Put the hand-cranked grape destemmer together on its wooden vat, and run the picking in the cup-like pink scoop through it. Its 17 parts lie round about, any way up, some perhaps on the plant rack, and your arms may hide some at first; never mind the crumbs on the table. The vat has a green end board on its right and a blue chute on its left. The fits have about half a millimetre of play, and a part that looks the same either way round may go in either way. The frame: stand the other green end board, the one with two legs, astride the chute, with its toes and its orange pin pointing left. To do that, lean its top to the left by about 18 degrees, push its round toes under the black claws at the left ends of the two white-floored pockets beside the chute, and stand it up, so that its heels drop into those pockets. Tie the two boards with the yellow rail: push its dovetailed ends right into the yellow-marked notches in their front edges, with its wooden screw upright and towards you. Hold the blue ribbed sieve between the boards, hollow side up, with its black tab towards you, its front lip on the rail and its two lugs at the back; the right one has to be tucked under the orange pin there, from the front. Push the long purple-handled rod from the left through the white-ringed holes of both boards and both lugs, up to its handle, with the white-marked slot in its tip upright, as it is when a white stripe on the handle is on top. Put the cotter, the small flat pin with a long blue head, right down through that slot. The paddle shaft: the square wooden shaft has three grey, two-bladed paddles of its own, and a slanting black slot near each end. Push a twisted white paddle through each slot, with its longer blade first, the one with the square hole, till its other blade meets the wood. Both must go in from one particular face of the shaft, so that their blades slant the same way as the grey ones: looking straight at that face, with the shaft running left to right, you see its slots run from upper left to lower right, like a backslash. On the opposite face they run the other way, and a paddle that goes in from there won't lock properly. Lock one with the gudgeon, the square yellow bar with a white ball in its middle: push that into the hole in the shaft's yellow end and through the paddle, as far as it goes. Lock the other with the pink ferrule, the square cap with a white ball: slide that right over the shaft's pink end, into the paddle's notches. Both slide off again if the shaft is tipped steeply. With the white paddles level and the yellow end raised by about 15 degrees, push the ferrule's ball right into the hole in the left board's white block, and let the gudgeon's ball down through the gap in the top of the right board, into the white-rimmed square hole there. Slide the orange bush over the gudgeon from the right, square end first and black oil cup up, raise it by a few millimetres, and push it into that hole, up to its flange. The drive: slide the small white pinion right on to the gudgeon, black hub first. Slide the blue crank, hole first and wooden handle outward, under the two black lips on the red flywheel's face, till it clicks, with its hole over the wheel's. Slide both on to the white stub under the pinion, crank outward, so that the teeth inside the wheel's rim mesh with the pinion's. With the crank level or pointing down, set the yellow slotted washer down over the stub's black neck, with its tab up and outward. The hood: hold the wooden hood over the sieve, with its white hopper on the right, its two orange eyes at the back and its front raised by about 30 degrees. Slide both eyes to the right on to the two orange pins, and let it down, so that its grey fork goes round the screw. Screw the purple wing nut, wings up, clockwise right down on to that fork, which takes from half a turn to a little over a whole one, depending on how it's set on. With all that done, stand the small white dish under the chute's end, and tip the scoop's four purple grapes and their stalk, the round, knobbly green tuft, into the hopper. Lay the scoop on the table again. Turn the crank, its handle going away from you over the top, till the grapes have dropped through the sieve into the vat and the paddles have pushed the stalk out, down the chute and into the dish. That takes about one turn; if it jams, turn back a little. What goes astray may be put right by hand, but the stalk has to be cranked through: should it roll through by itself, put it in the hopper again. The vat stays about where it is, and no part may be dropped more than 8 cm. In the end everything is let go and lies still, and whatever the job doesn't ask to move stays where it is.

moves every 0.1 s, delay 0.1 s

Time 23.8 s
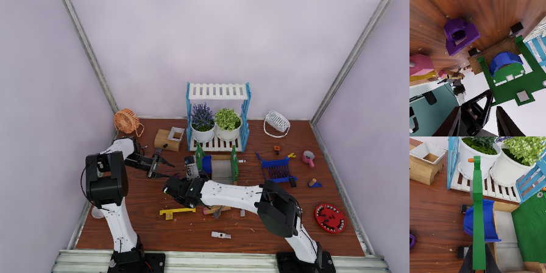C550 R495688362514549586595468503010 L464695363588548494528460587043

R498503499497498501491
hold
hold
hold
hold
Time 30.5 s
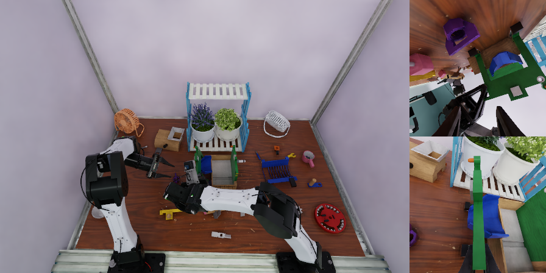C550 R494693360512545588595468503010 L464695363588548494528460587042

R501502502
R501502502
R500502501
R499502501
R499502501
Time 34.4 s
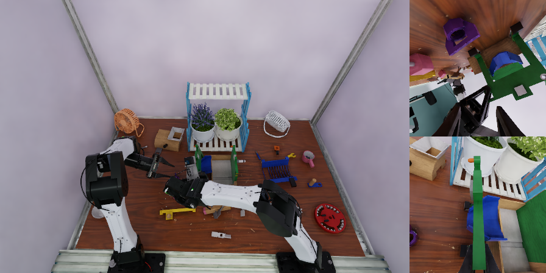C550 R495691362512552585595468505010 L464695363588548494528460587042

R500493498
R499494499
R498495500
R498495500
R498495501
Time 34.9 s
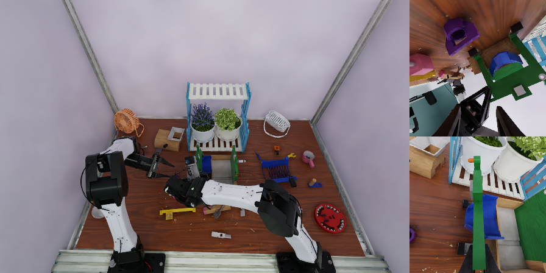C550 R495691361513553584594468506010 L464695363588548494528460587042

R498495501
R498496501
R498497501
R498498501
R498498501
R499498501
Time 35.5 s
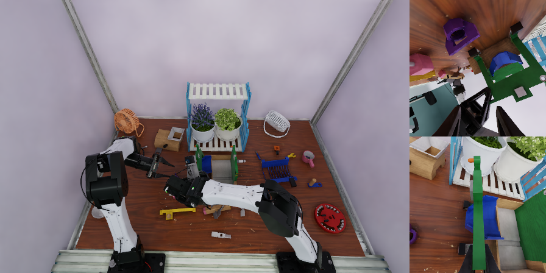C550 R495690361512553584595468506010 L464695363588548494528460587042

hold
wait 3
R500500499
R499501498
R499502498
R500504498
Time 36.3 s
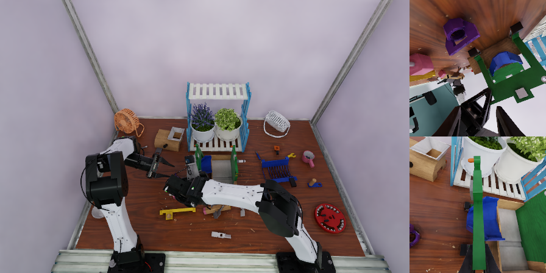C550 R495690362512553584595470506010 L464695363588548494528460587042

R500505498
R500506498
R500506498
R500506498
R500506498
R500506498
R500506498
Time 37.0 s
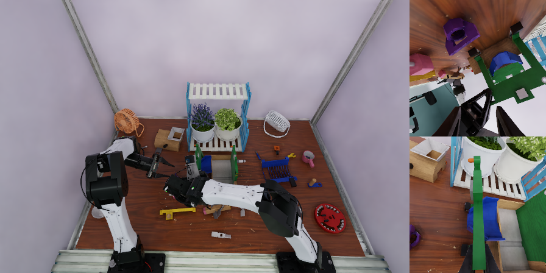C550 R494689362512552584596471505010 L464695363588548494528460587042

R500506498
R501507499
R501507500
R501507500
R501507500
R501507500
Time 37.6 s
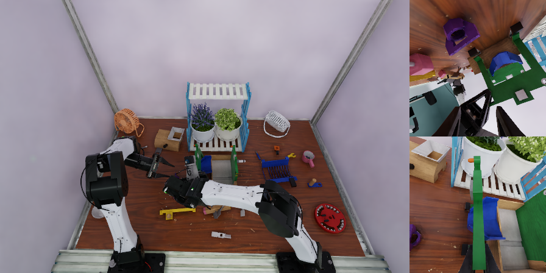C550 R494689361512552585595471505010 L464695363588548494528460587042

R501505500
R501502500
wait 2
R502501502
R503501504
R503501505
R502501505
R501501503501499500491
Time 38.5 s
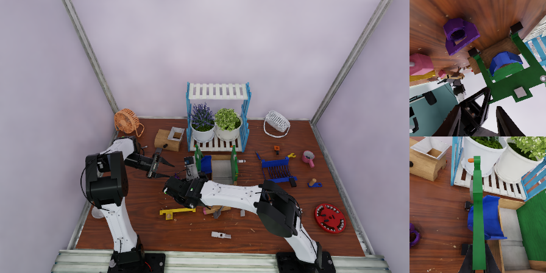C550 R494690361512552585595470505010 L464695363588548494528460587042

R500502502
R501502501
R500500501502500500491
R501501501
R501502501
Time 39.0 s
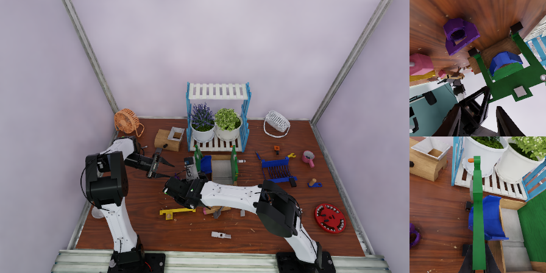C550 R494691361512551585595470505010 L464695363588548494528460587042

R502503501502500499491
R502503500
R502504499503500499491
R500502499503500500491
R500502499503500500491
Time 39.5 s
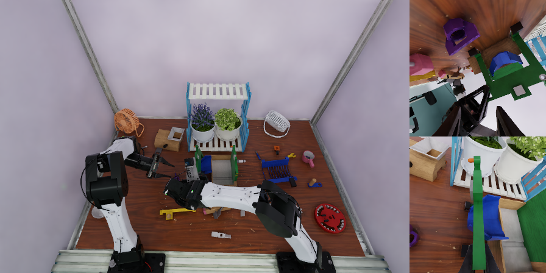C550 R494692361512549586595469504010 L464695363588548494528460587042

R500502500
R501502500503500500491
R501502499503500500491
R500502499503500500491
R501502500
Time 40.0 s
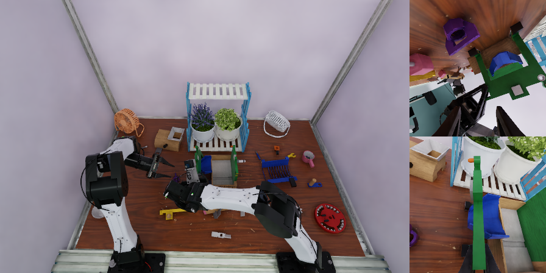C550 R494693361512547587595469504010 L464695363588548494528460587042

hold
R501502500502500500491
R501502500
R501502501
R501502501
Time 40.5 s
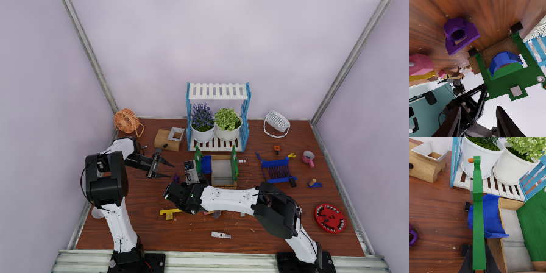C550 R494693360512545588595469503010 L464695363588548494528460587042

R501502501
R500502501
R500502501
hold
R500502500
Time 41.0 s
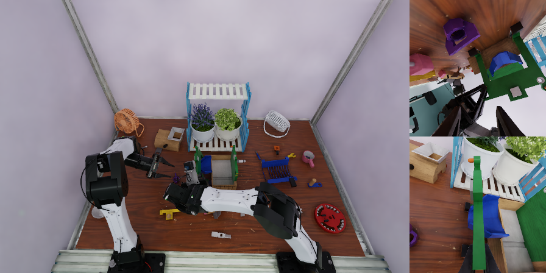C550 R494693360512544589595469503010 L464695363588548494528460587042

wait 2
R500502500
R500503501
R500503501
R500503502
R500504502
R500503502
R500503502
R500503502
R500503502
R500503502
R500503502
R500503502
R500503502
R500502502
R500501502
R501500502497500501491
R501498503496500501491
R501496503495500501491
R501495503495500501491
R502493504494500501491
R502492503494500501491
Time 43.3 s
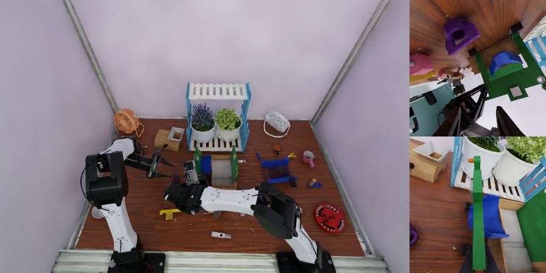C550 R494693360512545588595468504010 L464695363588548494528460587042

R502490503494500501491
R502489503494501501491
R502487502495501501491
R502488501495500501491
R501489500497500501491
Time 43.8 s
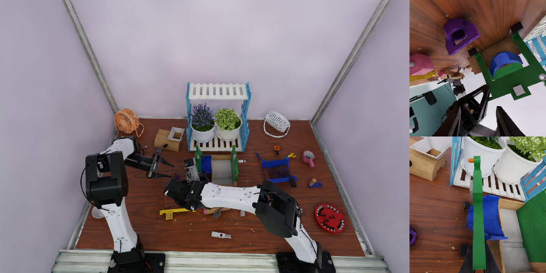C550 R495692361512549586595468505010 L464695363588548494528460587042

R500490500497500502491
R500490500497500502491
R500490500
R500490499
R499491499
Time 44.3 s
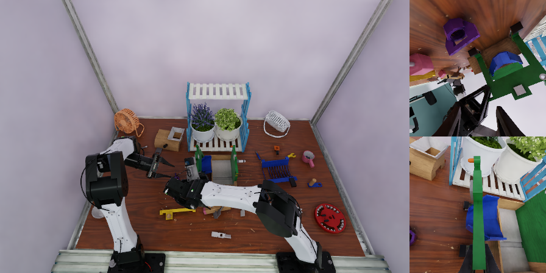C550 R495691362513551585595468505010 L464695363588548494528460587042

R499492499
R499493499
R499494499
R499494500
R499495500
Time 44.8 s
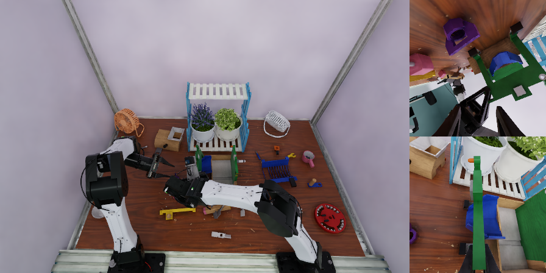C550 R495691361512553584595468506010 L464695363588548494528460587042

R499496501
R499496501
R499497501
R499497501
R499497501
R499497501
R499497501
R499498501
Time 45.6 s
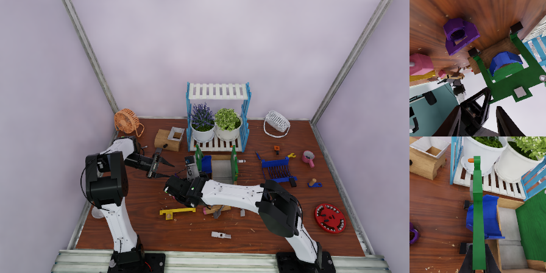C550 R495690361512553584595469506010 L464695363588548494528460587042

hold
hold
hold
hold
hold
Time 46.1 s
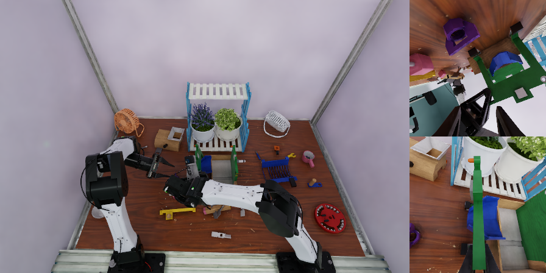C550 R495690361512553584595470506010 L464695363588548494528460587042

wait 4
R500502500
R500502499
R499505498
R498506497500499499491
R498507497
